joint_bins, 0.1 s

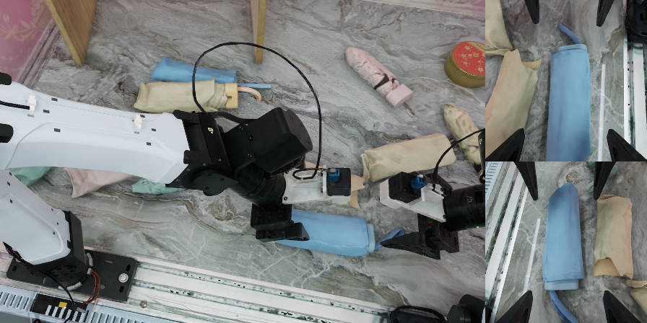R joints 4 67 34 -56 -44 -91, 150 -178 87, -4 70 -71, 100 6 1, 68. L joints -63 87 50 -17 12 18, 139 -45 88, 7 -61 -79, -99 -10 -2, 77. Camera -120 4 706, 47 9 -88, 19 -98 1

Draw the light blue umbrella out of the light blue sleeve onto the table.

128 128 128 128 127 127 184 128 128 128 128 128 127 212
